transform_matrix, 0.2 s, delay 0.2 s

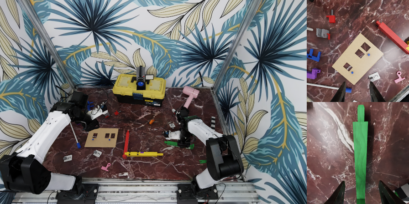R 249 -250 50, 0 0 -100, 98 -18 0, 50. L 295 238 182, 25 -20 -95, -76 -65 -6, 36. Camera -109 -63 898, 62 -1 -79, 0 -100 2
right matrix: 0.180 0.984 0.000 0.249 0.984 -0.180 -0.003 -0.250 -0.003 0.001 -1.000 0.050; gripper: 0.050
left matrix: 0.605 -0.757 0.249 0.295 -0.734 -0.651 -0.196 0.238 0.310 -0.064 -0.949 0.182; gripper: 0.036

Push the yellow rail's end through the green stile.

right matrix: 0.182 0.983 0.001 0.249 0.983 -0.182 -0.004 -0.245 -0.004 0.002 -1.000 0.038
left matrix: 0.604 -0.757 0.248 0.295 -0.734 -0.650 -0.197 0.238 0.311 -0.063 -0.948 0.182
